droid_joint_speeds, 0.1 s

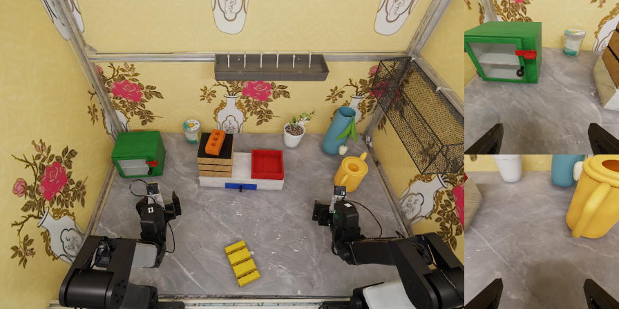R joints 11 82 14 39 14 8, 337 -286 62, 87 -9 -48, -10 -100 1, 82. L joints -5 83 11 55 -14 -4, 349 314 103, 94 15 -29, 16 -99 -1, 85. Camera -130 61 894, 65 0 -76, 0 -100 0

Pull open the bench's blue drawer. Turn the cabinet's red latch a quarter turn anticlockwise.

[0.36, 0.12, 0.21, -0.29, 0.34, 0.29, 0.15, 0.04, 0.10, 0.03, 0.12, 0.05, 0.34, 0.11]
